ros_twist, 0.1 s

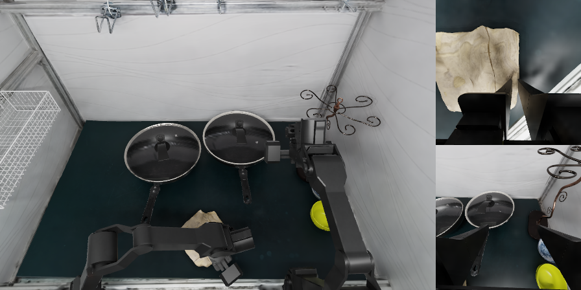R 357 -303 296, 77 -1 -63, 0 -100 1, 86. L 120 -73 24, 17 -3 -98, -82 -56 -12, 7. Camera -136 -66 890, 65 -2 -76, -2 -100 0

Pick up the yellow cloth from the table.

right_twist: {linear: {x: 0.000, y: 0.000, z: 0.000}, angular: {x: 0.00, y: 0.00, z: 0.00}}
right_gripper: {position: 0.086}
left_twist: {linear: {x: -0.004, y: 0.009, z: 0.040}, angular: {x: 0.42, y: -0.47, z: -0.01}}
left_gripper: {position: 0.000}
